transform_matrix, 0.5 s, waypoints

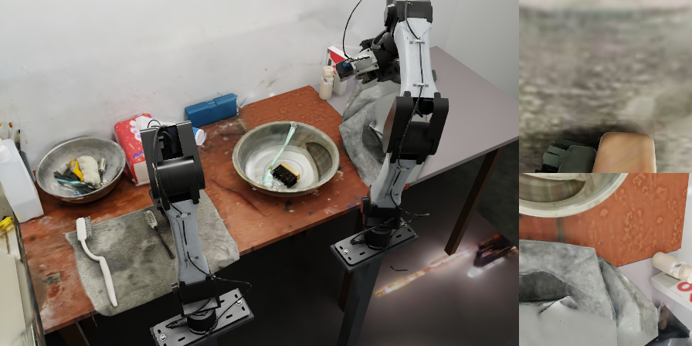R 253 -330 309, 48 5 -87, 87 -4 48, 21. L 290 175 28, -4 2 -100, -1 -100 -2, 38. Camera -526 374 1007, 62 -33 -71, -47 -88 0
right matrix: 0.013 0.875 0.484 0.253 0.998 -0.041 0.046 -0.330 0.060 0.483 -0.874 0.309; gripper: 0.021
left matrix: 0.999 -0.008 -0.045 0.290 -0.007 -1.000 0.023 0.175 -0.045 -0.023 -0.999 0.028; gripper: 0.038

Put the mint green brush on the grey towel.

right matrix: 0.012 0.875 0.485 0.254 0.998 -0.041 0.048 -0.330 0.061 0.483 -0.873 0.309
left matrix: 1.000 -0.008 -0.030 0.294 -0.007 -1.000 0.024 0.174 -0.031 -0.024 -0.999 0.037; gripper: 0.055
